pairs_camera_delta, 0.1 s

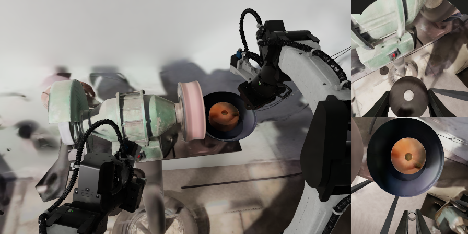R 197 -32 796, -13 43 89, 86 -41 32, 10. L -102 147 724, 29 -13 95, 93 29 -24, 53. Camera 765, 0 -61 -79

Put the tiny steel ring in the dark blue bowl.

R: position x=-2 y=+20 z=+46 rotation rx=+0.4 ry=-1.4 rz=-1.4 grip=-6 | L: position x=+21 y=-19 z=+2 rotation rx=+4.1 ry=-3.7 rz=-4.9 grip=-40
